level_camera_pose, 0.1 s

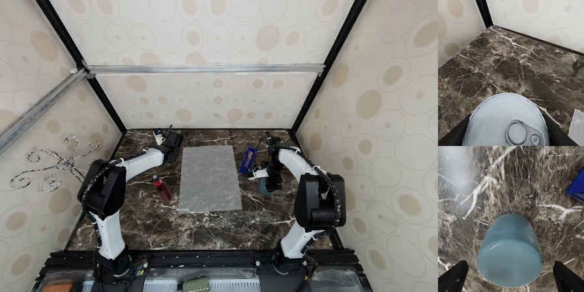R 239 712 376, -1 100 -1, -2 1 100, 94. L -299 673 541, -55 55 63, 80 14 58, 74. Camera 797, 1 77 64, 100 -1 0
R560678344499600499498501600094 L425668385445555563580514558074

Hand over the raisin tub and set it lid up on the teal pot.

R554669344487599504500496600095 L434658384468557576594507534063
